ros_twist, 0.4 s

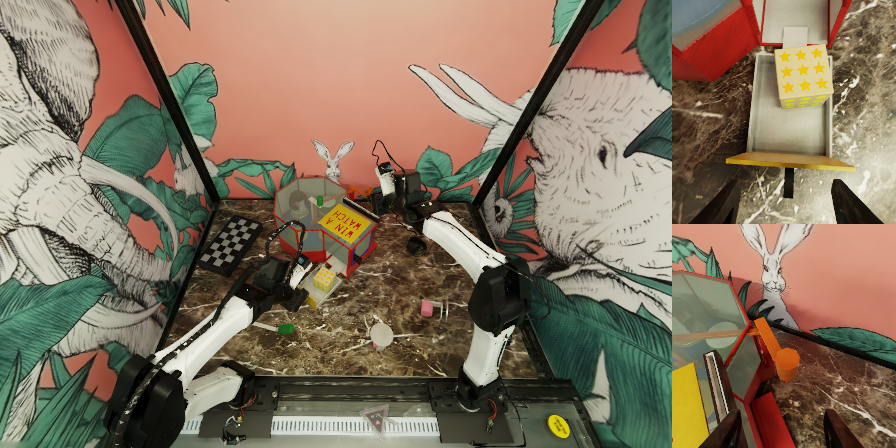R 522 -79 256, 79 34 -50, 40 -92 0, 54. L 259 168 110, 48 -34 -81, -60 -80 -2, 60. Camera -122 58 874, 65 0 -76, 1 -100 1

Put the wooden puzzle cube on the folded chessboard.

right_twist: {linear: {x: 0.000, y: 0.000, z: 0.001}, angular: {x: 0.00, y: 0.00, z: 0.00}}
right_gripper: {position: 0.055}
left_twist: {linear: {x: 0.056, y: -0.072, z: -0.008}, angular: {x: -0.07, y: -0.06, z: 0.09}}
left_gripper: {position: 0.075}
